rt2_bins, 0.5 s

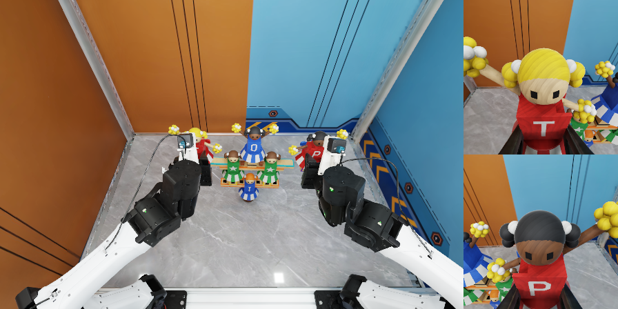R 290 -167 380, 98 -1 -19, -2 -100 -6, 40. L 300 159 380, 98 -6 -21, -5 -100 4, 40. Camera -122 63 883, 64 0 -77, 0 -100 0

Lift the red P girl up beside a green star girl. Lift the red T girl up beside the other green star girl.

0 153 139 128 127 128 127 255 152 114 128 126 128 126 255
